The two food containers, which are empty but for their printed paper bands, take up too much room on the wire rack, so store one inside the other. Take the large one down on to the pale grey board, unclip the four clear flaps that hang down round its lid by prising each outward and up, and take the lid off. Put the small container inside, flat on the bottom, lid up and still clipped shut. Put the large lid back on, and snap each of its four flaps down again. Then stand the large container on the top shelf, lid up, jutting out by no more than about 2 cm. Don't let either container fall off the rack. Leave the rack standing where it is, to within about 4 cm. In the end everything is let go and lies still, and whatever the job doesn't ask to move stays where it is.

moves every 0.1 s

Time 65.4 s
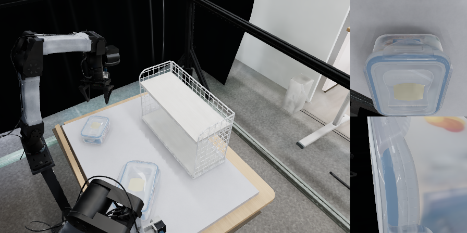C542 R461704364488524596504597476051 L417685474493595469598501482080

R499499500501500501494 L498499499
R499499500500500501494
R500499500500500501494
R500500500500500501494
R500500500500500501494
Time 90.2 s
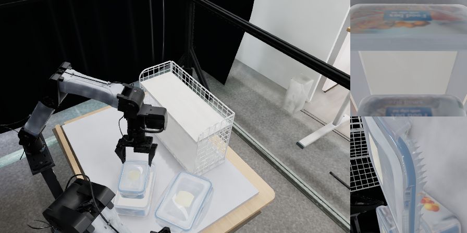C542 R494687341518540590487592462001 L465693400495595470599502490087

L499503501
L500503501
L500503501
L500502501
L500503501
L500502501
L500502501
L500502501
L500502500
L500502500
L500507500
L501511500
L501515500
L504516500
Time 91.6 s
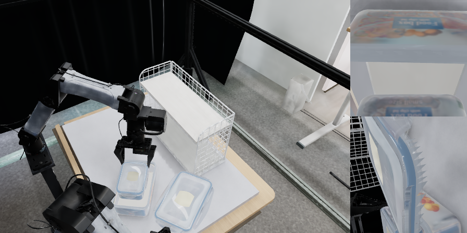C542 R494687341518540590487592462001 L464696400493595471599504490087

L506517499
L507517499
L507517499
L506518499
L506517499
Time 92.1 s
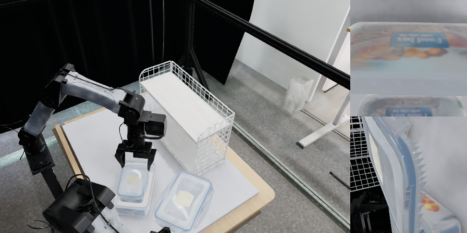C542 R494687341518540590487592462001 L464700400493595471599504490087

L506516499
L506515499
L505514499
L505513499
L505511499
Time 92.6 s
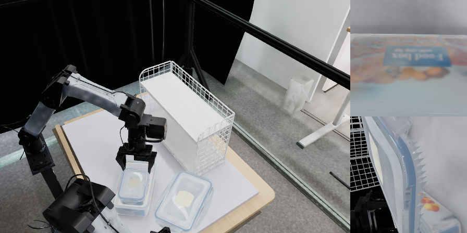C542 R494687341518540590487592462001 L464704400494595470599504490087

L504509499
L504507499
L503506499
L503505500
L503505500
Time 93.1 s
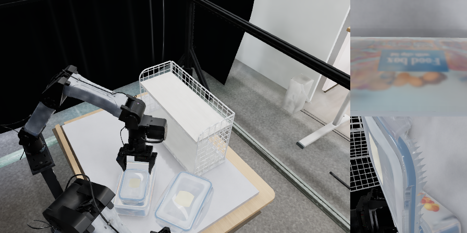C542 R494687341518540590487592462001 L465705400494595470599503490087

L502505500
L502504500
hold
hold
hold
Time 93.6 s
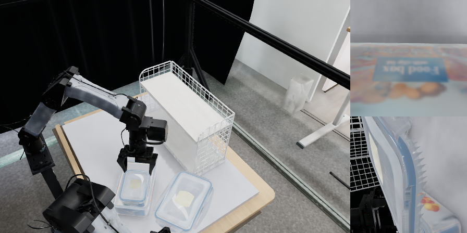C542 R494687341518540590487592462001 L465706400494595470599503490087

hold
hold
hold
L501499500500500499514
hold
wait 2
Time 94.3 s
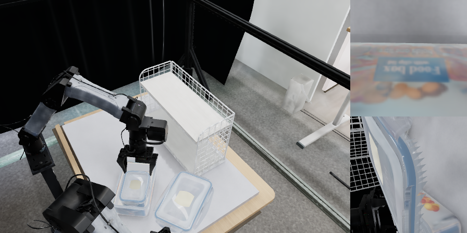C542 R494687341518540590487592462001 L465706400494595470599503490089

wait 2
L500493503
L500487506
L501479509
L501471510
L501463513
L499458514
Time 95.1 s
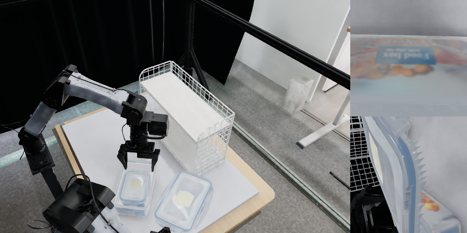C542 R494687341518540590487592462001 L467701402495595470599502490094

L497454513
L494452512
L492464509
L489478507500501503500
L488489505500501504500
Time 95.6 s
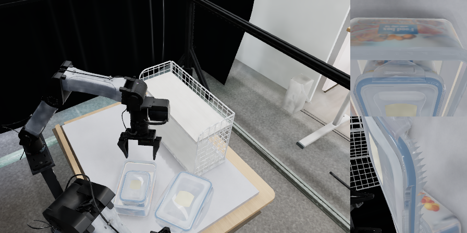C542 R494687341518540590487592462001 L468690405496595470600501490094

L490491503500501503500
L494491503
L496491503
L497492502
L498494502
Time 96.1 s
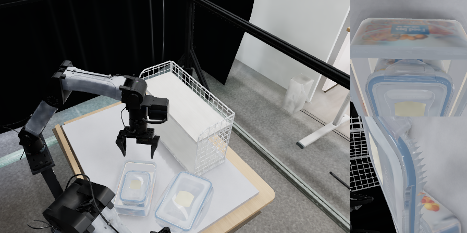C542 R494687341518540590487592462001 L466688405494595470599503489094

L499496500
L500496499
L501496499
L501496499
L501497499
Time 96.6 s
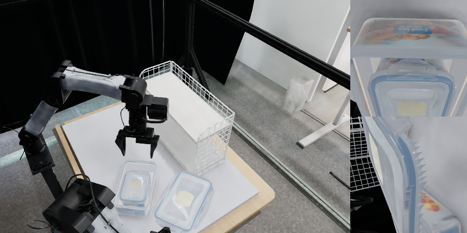C542 R494687341518540590487592462001 L466688406494595470599503489094

L501498499
L500499499
hold
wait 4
R488499509500495500499 L497495500499502495492
R475499518500491500499 L493488500499504489492
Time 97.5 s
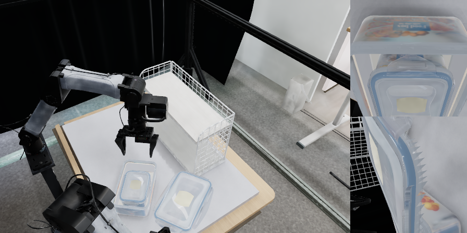C542 R492687341517539590487592463001 L465687406495595470599501489089

R473498519500490500499 L493486500498504488484
R467496522499488498499 L497482499498505484484
R465493524498486496499 L500485498497506483484
R468493522499487497499 L499493499498506487484
R466495521499486498499 L500491499498506485484
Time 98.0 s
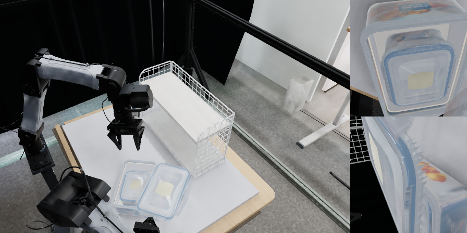C542 R481688349504539592491592462001 L459679406509594467597485483059

R464498520499486498499 L501489499498507483484
R466499518499487498499 L500491499498506486484
R468498518499487498499 L502488499498506485484
R473499516499489497499 L504490500498505486484
R474499515499489498499 L502494500498505488484
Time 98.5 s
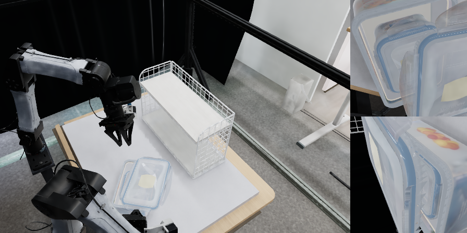C542 R469689356492539592496592461001 L456673405522590463592469478029

R477500513499491498499 L504495500498504489486
R484500511499493498499 L504495500499504489484
R487501511499494498499 L504496500499504490487
R491501510499495497499 L504496500499503491490
R493502509499496497499 L505496500499503491493
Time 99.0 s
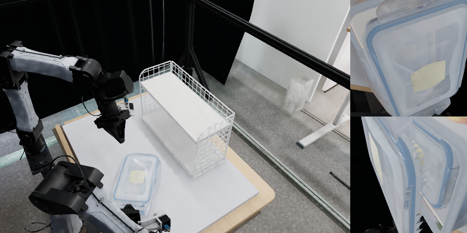C542 R464689360485538591499592461001 L454670405530587461588459475001

R495502509499497497499 L505497500499503492500
R495502509499497497499 L504497500499503492500
R497501509499498497499 L505497500499503492500
R499500506 L506499500499502494500
R501499504 L507501500500501496500
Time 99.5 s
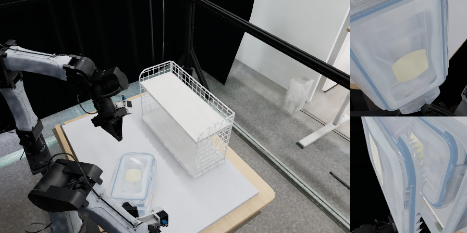C542 R462691362482539590501592460001 L453667405535584459584453474000

R501498503 L508503500500501497500
R501498503 L507504500
R501497503 L507504500
R502497503 L506505500
R501498502 L505504501
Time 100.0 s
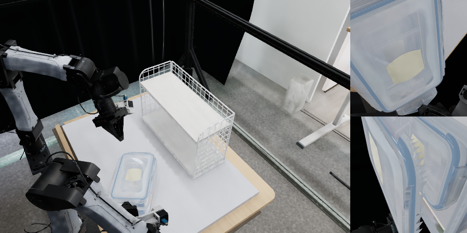C542 R462690362483540590503592460001 L454667405536583458583450473000

L503504501
L502504500
L501504500
L500504499
L499504499
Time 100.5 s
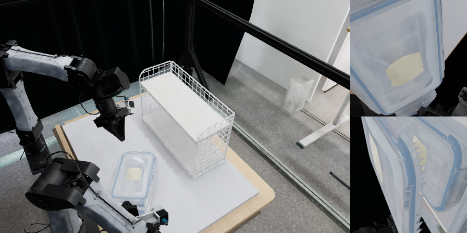C542 R462690363483540590502592460001 L455668406537583458582450473000

L499502500
hold
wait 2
R499500497499501504499 L503510509500497500500
R499500494499502507499 L507520519500493500500
R498501494499502508499 L510528527500490500500
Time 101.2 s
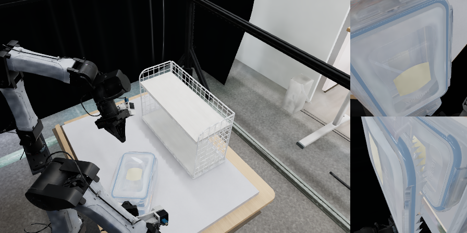C542 R462690362484540590501592460001 L455673409536584460584452476000

R498501495499501507499 L514527530500489499500
R497504496499500507499 L518525529500488497500
R497507496498499506499 L519525529500488497500
R497512497498499506499 L519525528501488497500
R497516496498499505499 L520525527501488497500
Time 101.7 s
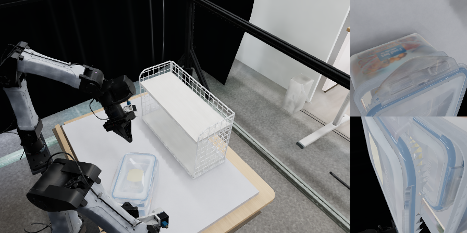C542 R462691362484539591497592460001 L459685419540584464587453487000

R496519497499499504499 L519526523501490497500
R497519497499499503499 L519526520501491497500
R497515497 L515517514501493497500
R499513496 L515514510502495497500
R499513496 L514512508502495497500
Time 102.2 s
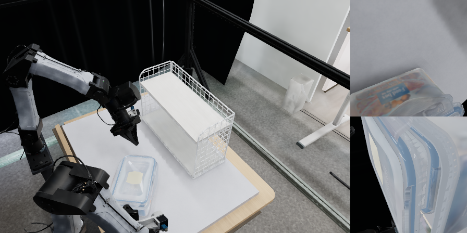C542 R462695362483538591495592460001 L463694424543584466587452492000

R499514496 L513514507502496498500
R499513496 L509512507501496499500
R499512496 L508510506501496499500
R499512496 L508507506501496499500
R498511496 L507508505502496499500
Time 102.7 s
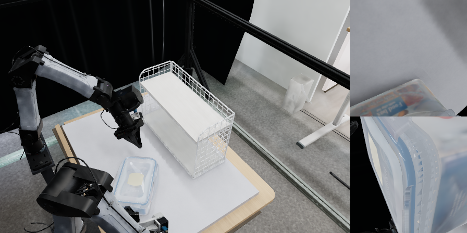C542 R462697362484538591495592460002 L466699424545583467587451493000

R497510497 L507510505502497500500
R498510496 L506510504501497500500
R498509496 L506510504501497500500
R498509497 L506507504501497499500
R498508496 L504504504501497499500
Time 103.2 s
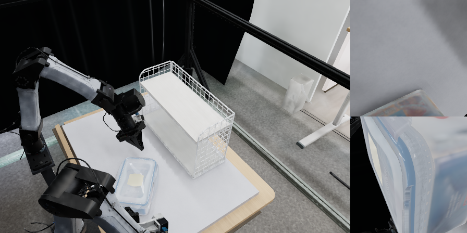C542 R462698362483538591495592460002 L467702424545583467587451493000

R498508496 L503502504501497500500
R498508496 L503501504502497500500
R498508497 L503502504502497500500
R498507497 L502501504501497500500
R498506497 L502501503
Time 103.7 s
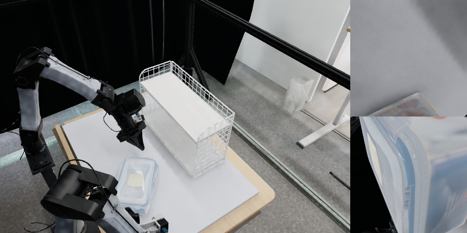C542 R462698362483538591494592461001 L468702425546583468587450494000

R498505497 L501501502
R498505497
R499504498
R499503498
R499503498
R499503498
R499503498
R499503498
R499503498
R499503498
R499503498
R499503499
R499503499
R499503499 L499504493
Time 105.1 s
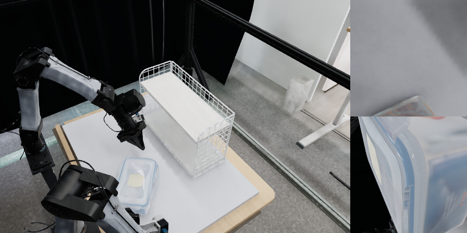C542 R462699362483538591494592461001 L468703425546583469587450495000

R499503499 L498508485
R499503499 L498509480
R499503499 L500506478
R499503499 L502502480
R499503499 L502500483
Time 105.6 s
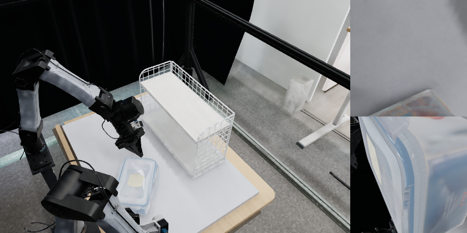C542 R462699362483538591494592461001 L467706419545584469587451495000

R499503499 L501499483
R499503499 L500498482
R499503499 L500497484
R499503499 L500496487
R499503499 L500496490
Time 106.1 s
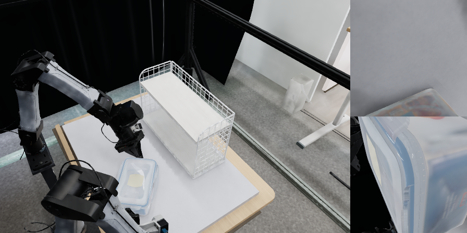C542 R462699362484538591494592461001 L467707417546584472587451496000

R499503499 L500496494
R499503499 L500496498
R499503499 L500496501
R499503499 L501496504
R499503499 L501496506
R499503499 L501496507499503499500
R499503499 L501496508
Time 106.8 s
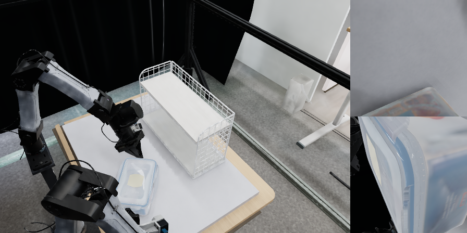C542 R462699362484538591494592461001 L467706417546584470587451497000

R499503499 L501497508
R499503499 L501497506
R499503499 L501497504
R499503499 L501497505
R499503499 L501497505
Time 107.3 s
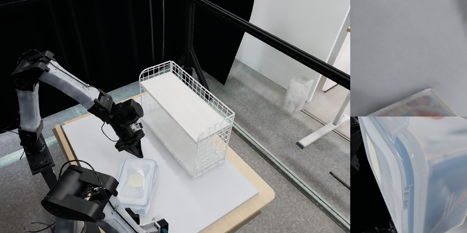C542 R462699362484538591494592461001 L467706418546584470587451496000

R499503499 L501497504
R499503499 L502497502
R499503499 L502497500
R499503499 L502497500
R499503499
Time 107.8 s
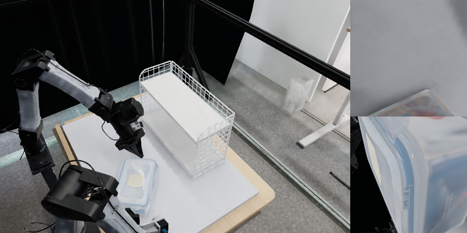C542 R462699362484538591494592461001 L467706419546584469587451495000

R499503499
R499503499
R499503499
R499503499499498499535
R499503499499498499535
R500499501501499499523
R503490505505503500500
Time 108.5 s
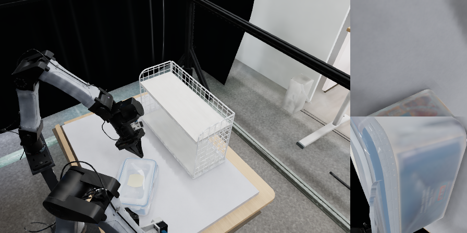C542 R461702360480543588496590456036 L467706419546584469587451495000

R503489505505503500500
R503490505505503500500
R503490505505503500500
R502490502504503500500
R502492498504502501500
R501495494
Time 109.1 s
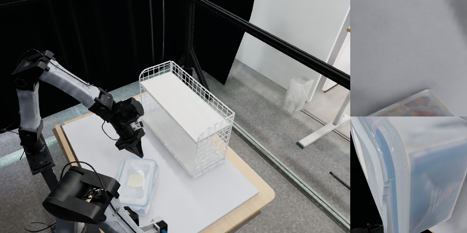C542 R461701360481540590496591458036 L467706419546584469587451495000

R501497494
R500498496
R498499498
R498499499
R499500499
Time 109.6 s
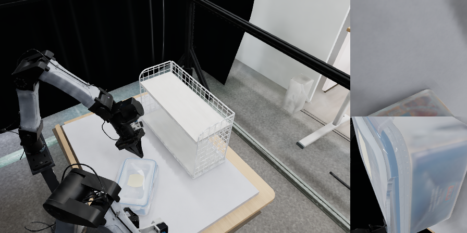C542 R461700359482539590496591460036 L467706419546584469587451495000

hold
hold
hold
hold
hold
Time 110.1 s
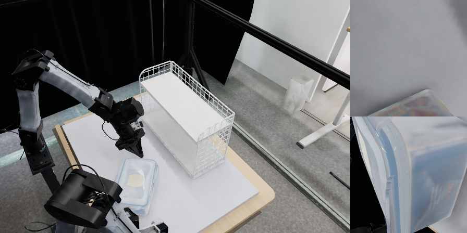C542 R461700359482539590495591460036 L467706419546584469587451495000

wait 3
R500500502
R500501504
R500501504
R501501504
R501506504500501500493
R501511504500501499493
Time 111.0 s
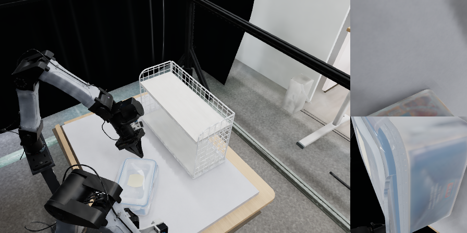C542 R461701359481539590495591460032 L467706419546584469587451495000

R501515504500501499492
R501517504
R501516503
R501520502497499496500
R501522501496498495500
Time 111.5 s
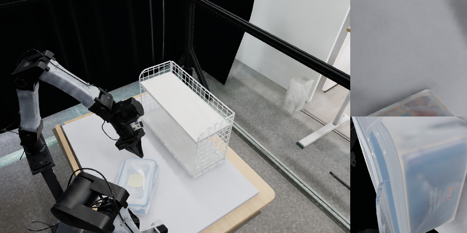C542 R461702360482534592489593464027 L467706419546584469587451495000

R501525501496498494500
R502524500495498494500
R502523500495497493500
R503521499494497492500
R503517499494497492500
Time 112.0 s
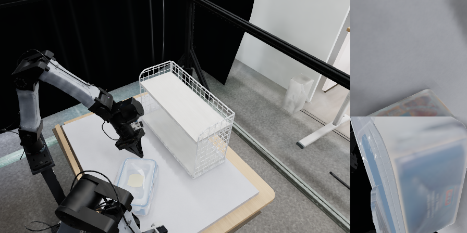C542 R461702361483532593487593465027 L467706419546584469587451495000

R503513499494497491500
R503513499494497491500
R503514499494497491500
R502514499494497492500
R502514498494497492500
R502514498494497492500
